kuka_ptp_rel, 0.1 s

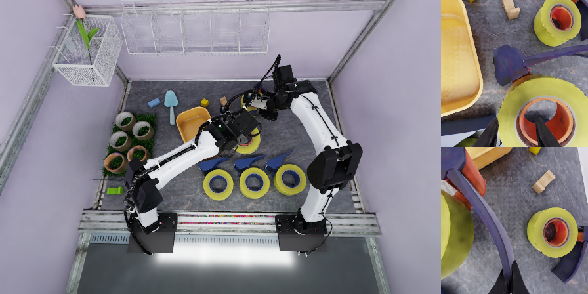R joints 14 115 107 -62 -19 -64, 437 -134 166, 25 40 -88, 96 -19 19, 3. L joints -53 111 101 -55 -20 -62, 329 -28 165, 50 -10 -86, 19 -96 22, 41. Camera 0 0 851, 38 3 -93, 2 -100 -3

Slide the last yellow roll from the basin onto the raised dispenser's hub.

R: PTP_REL {A1 -0.02, A2 -0.06, A3 -0.11, A4 0.10, A5 0.03, A6 -0.02}
R: GRIP(0.0)
L: PTP_REL {A1 0.06, A2 -0.75, A3 1.95, A4 -3.00, A5 0.13, A6 0.13}
L: GRIP(41.8)
